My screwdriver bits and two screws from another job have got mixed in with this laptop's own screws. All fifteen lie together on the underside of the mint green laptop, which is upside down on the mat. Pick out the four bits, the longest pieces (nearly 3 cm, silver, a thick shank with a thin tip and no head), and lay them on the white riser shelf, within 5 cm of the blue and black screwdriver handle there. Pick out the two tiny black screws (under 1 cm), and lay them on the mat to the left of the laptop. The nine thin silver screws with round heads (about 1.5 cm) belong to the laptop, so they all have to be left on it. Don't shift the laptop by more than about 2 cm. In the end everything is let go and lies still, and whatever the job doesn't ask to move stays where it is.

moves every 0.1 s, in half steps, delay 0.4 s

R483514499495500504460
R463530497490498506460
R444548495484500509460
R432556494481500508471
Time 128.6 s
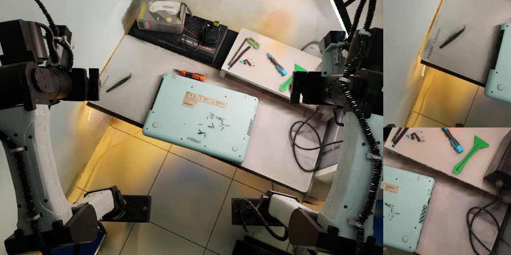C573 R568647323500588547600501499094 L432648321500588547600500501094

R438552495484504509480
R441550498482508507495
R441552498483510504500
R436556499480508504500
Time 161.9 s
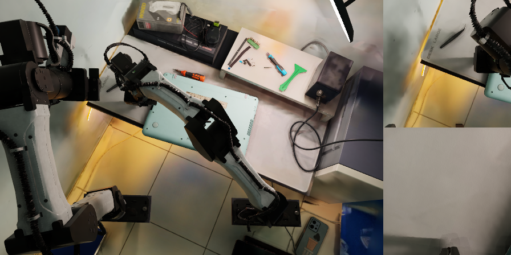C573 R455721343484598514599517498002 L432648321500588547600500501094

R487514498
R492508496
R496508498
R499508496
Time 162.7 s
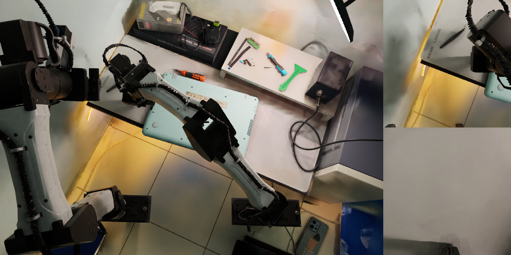C573 R453723344482597515598519498002 L432648321500588547600500501094

R503508495
R503506495
R503506495
R503506495
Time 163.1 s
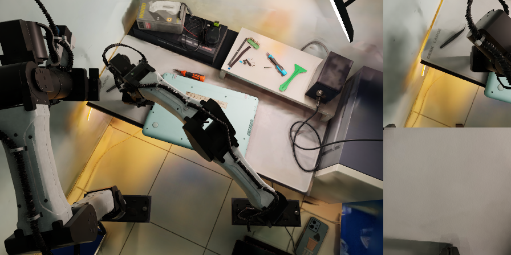C573 R452723344482597515598519498002 L432648321500588547600500501094

R503504497
R503500497
R503500497499500498514
R503500497499500498508
R505500496499500496505
R510500497
R510500497
R510500497
R509500498
R507486499502500499500
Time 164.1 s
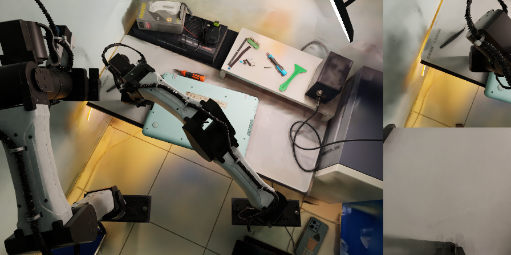C573 R451722344480597515598521498010 L432648321500588547600500501094

R504472502503500500500
R503456503505500503500
R501440504508500506500
R500428506509500508500
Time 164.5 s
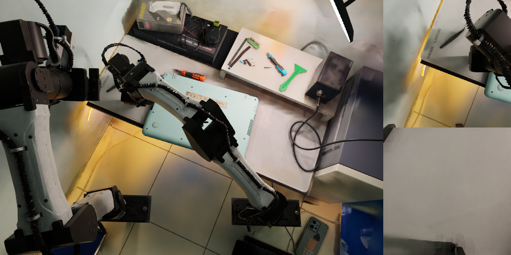C573 R451722344480597515598520498010 L432648321500588547600500501094

R498414507512500511500
R508396504512498508500
R521380500511494507500
R547376494510492502500
R570384490510488499500
R580400490509488498500
R589414493507488496500
R594422499507488496500
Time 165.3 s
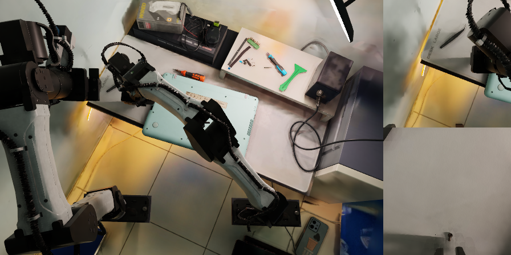C573 R453719343481597515598519498010 L432648321500588547600500501094

R599428500507488496500
R600426497507488496500
R597426494507486496500
R597426491507486496500
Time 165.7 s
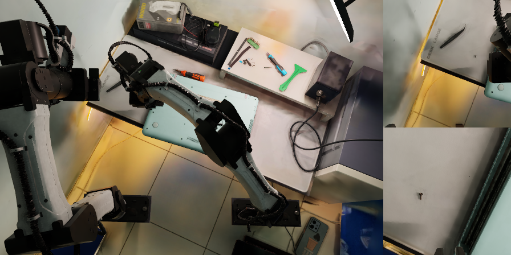C573 R463713337485598511599515503010 L432648321500588547600500501094

R600432489505486496500
R603434489505486496500
R603438486505484496500
R604440483503484495500
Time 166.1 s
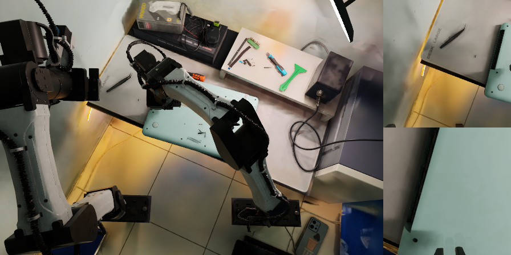C573 R477711335491599508599509507010 L432648321500588547600500501094

R604442480502484496500
R602444482502484496500
R578448487503488497500
R569454486504486499500
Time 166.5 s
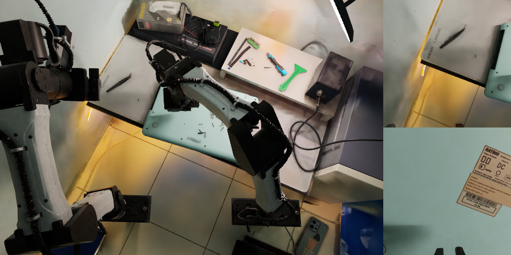C573 R491708332495600504599505511010 L432648321500588547600500501094

R562460484504486499500
R567462483502488499500
R562460490504490499500
R552460493506490500500
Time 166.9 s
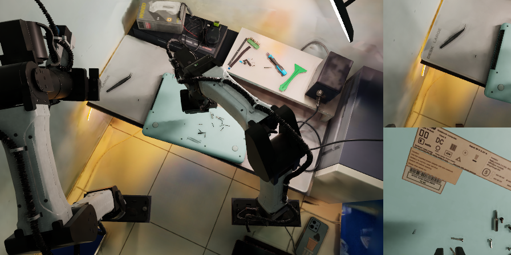C573 R503705329498600500599502516010 L432648321500588547600500501094

R539468491506490500500
R530474493507492502500
R527480495507492502500
R524480498507494502500
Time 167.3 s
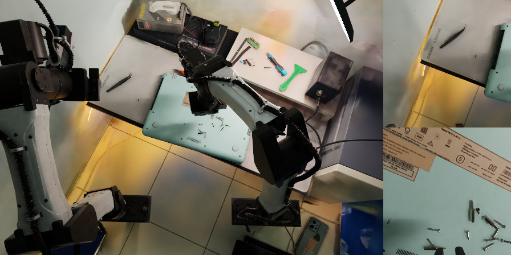C573 R510705327500600497598500519010 L432648321500588547600500501094

R521480506510494505500
R518482509510494505500
R516480510511496504500
R512476511512496505500
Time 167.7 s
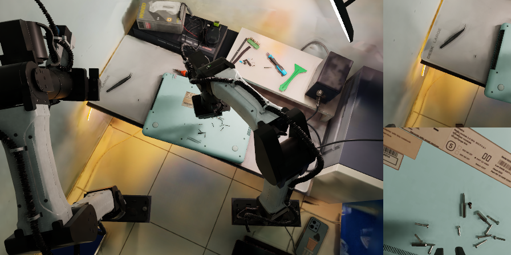C573 R513707325502600494597499523010 L432648321500588547600500501094

R510476512514498507500
R510476512512498505500
R509472514514498507500
R509470516514498507500
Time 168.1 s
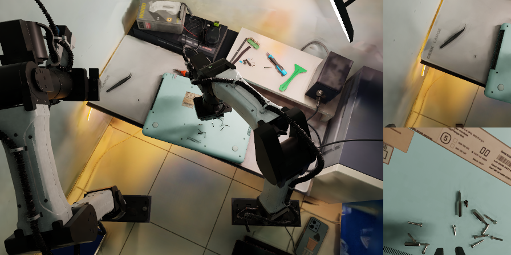C573 R514708324503600493597499524010 L432648321500588547600500501094

R509472514512498505500
R506476510511498504500
R502486506507498502500
hold
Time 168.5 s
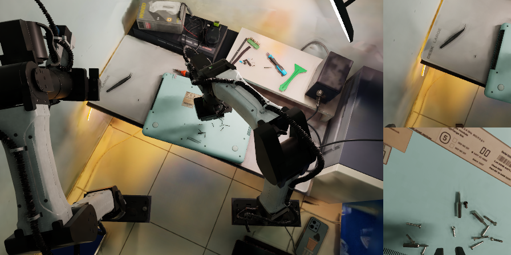C573 R515708324503600493597499525010 L432648321500588547600500501094

hold
hold
hold
R500518497
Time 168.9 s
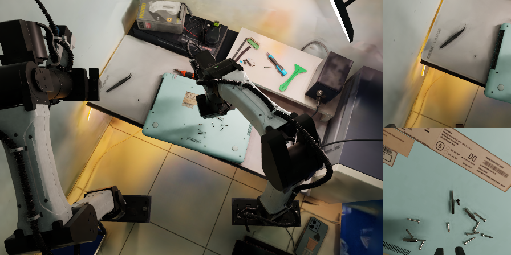C573 R515705326501600499597500526010 L432648321500588547600500501094

R500532497
R502542499
R498540504
R495538507
R497536505
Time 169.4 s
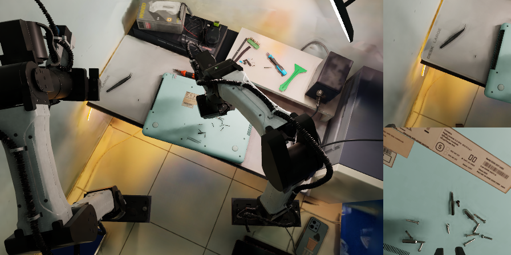C573 R516706326501600499597500526009 L432648321500588547600500501094

R498532504
R498532504
R498534504
R500538500
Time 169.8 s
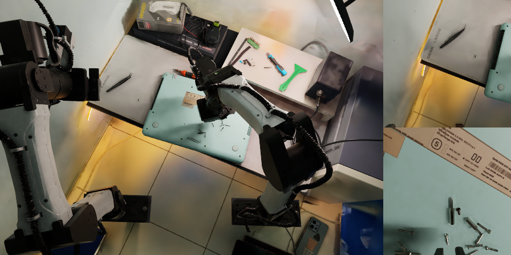C573 R516710325500600500597500526009 L432648321500588547600500501094

R502540499495500497500
R502534499495500497500
R500526500495500497500
R500522500
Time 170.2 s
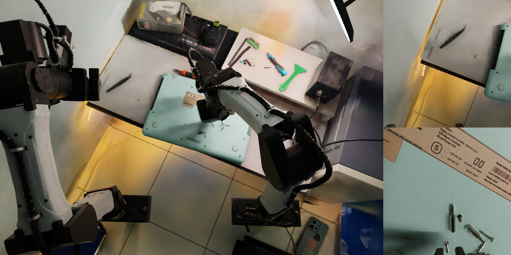C573 R516712325500600501597500526009 L432648321500588547600500501094

R500520497493502498500
R500520497493502498500
R500520497493500498500
R500516497
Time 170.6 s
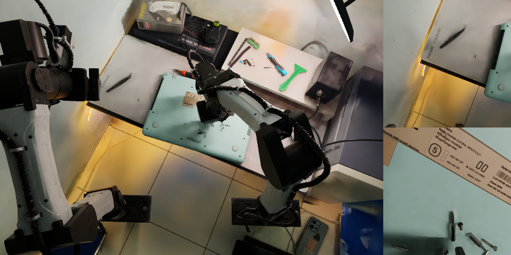C573 R516714325500600501597500526009 L432648321500588547600500501094

R498508501
hold
R498500501500500500491
R498500501500500500491
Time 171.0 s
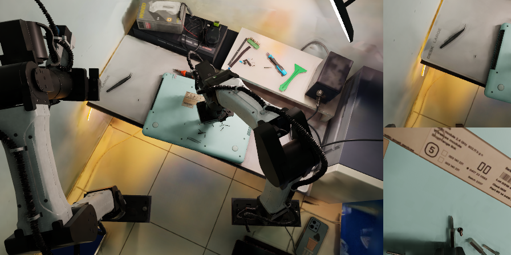C573 R516716325501600499597499526009 L432648321500588547600500501094

hold
hold
hold
R498482501
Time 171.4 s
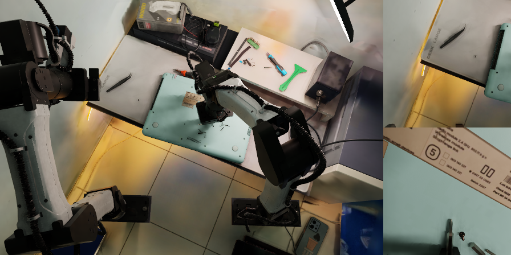C573 R516717325500600499597500526003 L432648321500588547600500501094

R498466501
R498436501
R502410499
R505424490
R510444484
R513462478
R510466484
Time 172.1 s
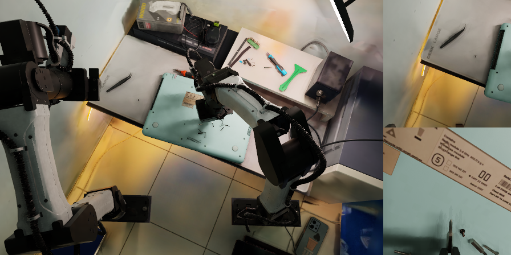C573 R515715327500600499597500526003 L432648321500588547600500501094

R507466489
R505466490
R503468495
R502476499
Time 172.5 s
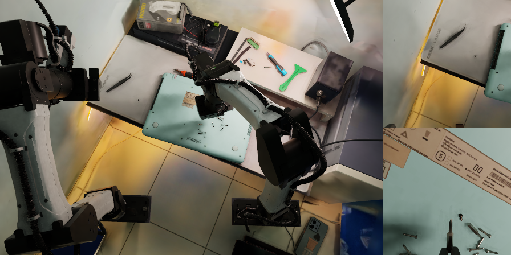C573 R515709327501600498597500526003 L432648321500588547600500501094

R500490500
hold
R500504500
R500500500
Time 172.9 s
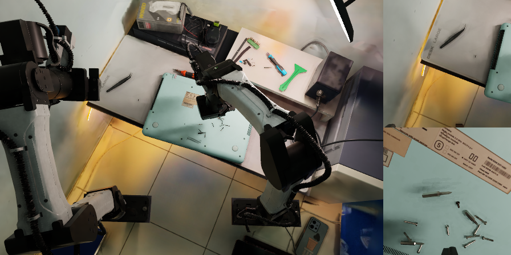C573 R516706326501600498597500526000 L432648321500588547600500501094

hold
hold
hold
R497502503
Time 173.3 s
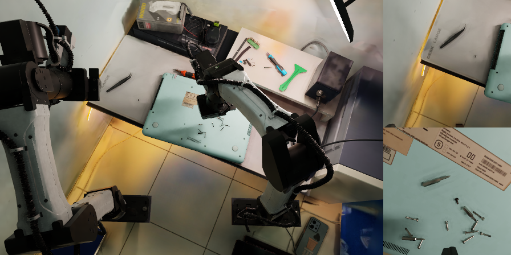C573 R516705326501600499597499526000 L432648321500588547600500501094

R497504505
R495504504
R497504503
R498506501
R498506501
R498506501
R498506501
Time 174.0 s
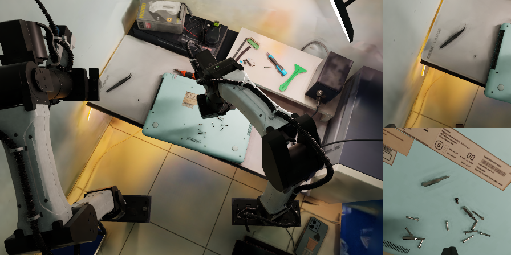C573 R516704326501600499597499526000 L432648321500588547600500501094

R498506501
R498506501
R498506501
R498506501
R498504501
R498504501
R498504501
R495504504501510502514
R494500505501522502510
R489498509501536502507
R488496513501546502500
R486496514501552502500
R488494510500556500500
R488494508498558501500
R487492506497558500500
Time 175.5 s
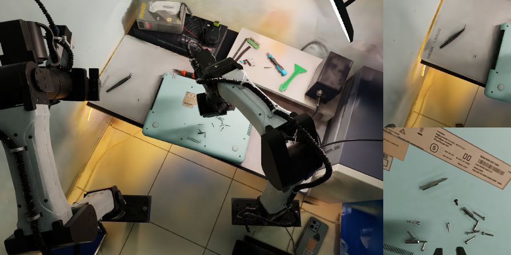C573 R515705327501600499599499517011 L432648321500588547600500501094

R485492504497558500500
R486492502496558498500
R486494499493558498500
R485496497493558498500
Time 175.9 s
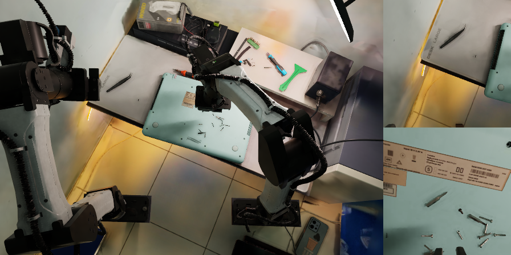C573 R513704330500600501600501492011 L432648321500588547600500501094

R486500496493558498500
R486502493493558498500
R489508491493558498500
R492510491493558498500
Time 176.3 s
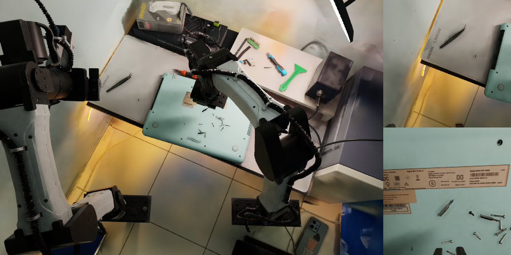C573 R511702334499600502594502466011 L432648321500588547600500501094

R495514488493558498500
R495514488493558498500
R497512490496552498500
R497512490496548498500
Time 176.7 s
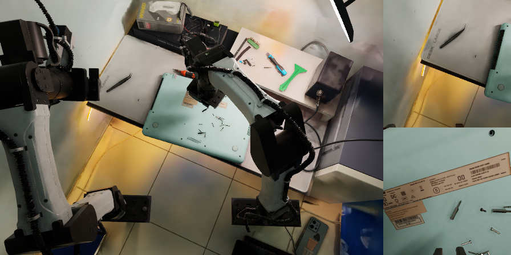C573 R509703335499600501582502442011 L432648321500588547600500501094

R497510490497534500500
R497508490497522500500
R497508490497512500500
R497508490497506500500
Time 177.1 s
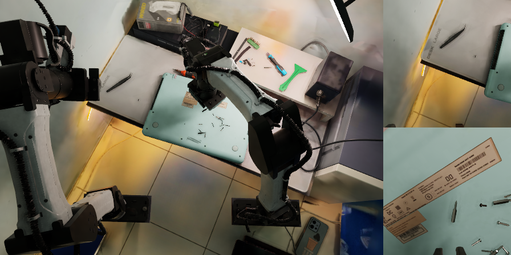C573 R509705335499600500564500423011 L432648321500588547600500501094

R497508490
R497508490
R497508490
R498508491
